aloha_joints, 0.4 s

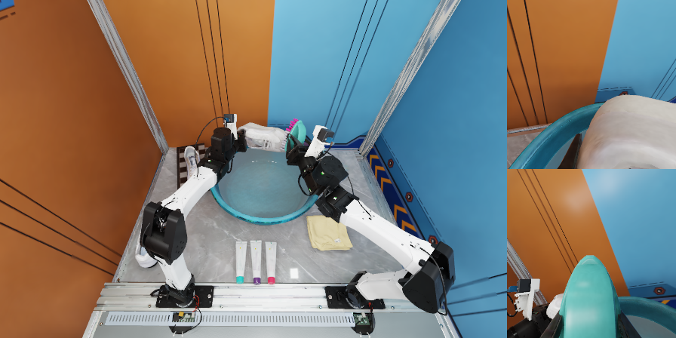R joints 39 78 68 22 23 19, 386 -75 426, 95 26 17, 31 -86 -40, 44. L joints -21 99 87 5 -3 -10, 530 116 323, 94 -30 -18, -27 -95 15, 15. Camera -124 57 882, 64 1 -77, 1 -100 0
[-0.363, 1.735, 1.523, 0.088, -0.050, -0.175, 0.16, 0.685, 1.355, 1.193, 0.376, 0.406, 0.332, 0.46]

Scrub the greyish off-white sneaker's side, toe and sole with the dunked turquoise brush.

[-0.367, 1.738, 1.519, 0.077, -0.040, -0.155, 0.00, 0.690, 1.300, 1.176, 0.355, 0.385, 0.326, 0.36]
